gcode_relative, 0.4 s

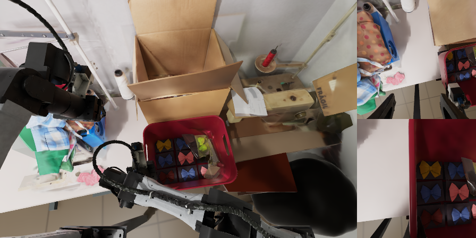R 254 157 178, 60 -3 -80, 13 -98 13, 4. L 355 291 414, 32 -1 -95, -5 -100 -1, 62. Camera 112 30 850, 45 0 -89, 0 -100 0

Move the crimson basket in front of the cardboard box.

T1 G91 G1 X-0.2 Y0.0 Z1.8 A0.1 B-0.1 C0.2 S0.0
T2 G91 G1 X0.0 Y0.0 Z0.0 A0.0 B0.0 C0.0 S62.3
